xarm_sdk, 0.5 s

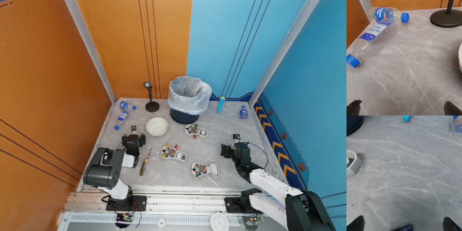R 302 -274 76, 84 -4 -54, -3 -100 2, 83. L 372 328 63, 88 25 -40, 20 -97 -16, 93. Camera -119 75 865, 64 0 -77, 1 -100 1
right.set_servo_cartesian([302.3, -274.1, 75.8, 178.1, -57.0, -0.2])
right.set_gripper_position(761)
left.set_servo_cartesian([372.5, 327.5, 62.9, -158.0, -64.7, -8.4])
left.set_gripper_position(850)

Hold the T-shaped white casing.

right.set_servo_cartesian([227.2, -248.4, 59.5, 178.0, -46.0, 0.8])
right.set_gripper_position(732)
